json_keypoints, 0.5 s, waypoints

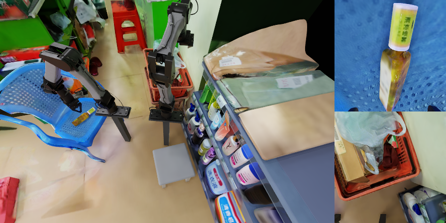R 275 -215 306, 48 -1 -88, 1 -100 2, 92. L 14 434 -32, -5 -6 -100, -52 -85 8, 65. Camera -498 -226 786, 56 6 -83, 10 -99 0
{"right": {"points": [218.2, -213.3, 411.4, 274.9, -159.0, 304.8, 276.0, -271.0, 307.1]}, "left": {"points": [20.3, 441.2, 87.8, -7.6, 397.3, -28.4, 36.4, 469.7, -35.2]}}

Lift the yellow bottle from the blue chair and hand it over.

{"left": {"points": [18.2, 435.9, 76.9, -11.2, 386.5, -36.5, 32.7, 457.2, -47.6]}}
